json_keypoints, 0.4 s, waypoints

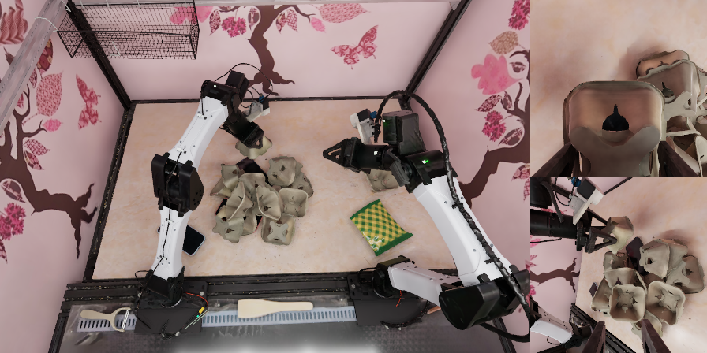R 284 -143 289, 46 68 -57, 14 -69 -71, 29. L 437 65 158, 10 -35 -93, -74 -65 16, 68. Camera -126 47 917, 49 -2 -87, -4 -100 0
{"right": {"points": [228.4, -225.2, 356.8, 280.3, -126.7, 306.0, 287.1, -160.2, 271.3]}, "left": {"points": [424.5, 107.0, 270.0, 404.3, 36.7, 165.2, 469.3, 94.1, 151.1]}}

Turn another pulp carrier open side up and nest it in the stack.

{"right": {"points": [255.0, -214.3, 295.3, 313.4, -106.8, 295.1, 315.8, -118.7, 249.0]}, "left": {"points": [416.6, 130.2, 302.1, 390.7, 21.0, 242.5, 431.9, 71.8, 190.3]}}
